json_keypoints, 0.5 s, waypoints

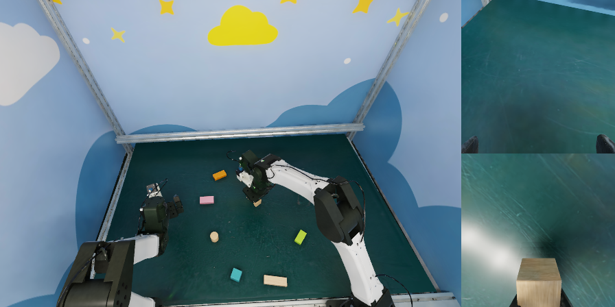R 392 -27 42, 10 11 -99, 59 -80 -3, 28. L 381 329 75, 84 18 -51, 25 -97 8, 92. Camera -45 65 832, 65 -1 -76, -5 -100 -3
{"right": {"points": [380.2, -40.1, 161.0, 377.4, -7.8, 43.0, 406.0, -46.5, 41.5]}, "left": {"points": [279.6, 307.5, 135.3, 394.9, 274.4, 79.1, 367.0, 382.9, 70.3]}}

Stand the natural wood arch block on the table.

{"right": {"points": [374.2, -7.8, 164.6, 397.1, 7.5, 47.4, 400.1, -12.3, 47.1]}, "left": {"points": [279.6, 307.5, 135.4, 395.0, 274.4, 79.2, 367.1, 382.9, 70.4]}}
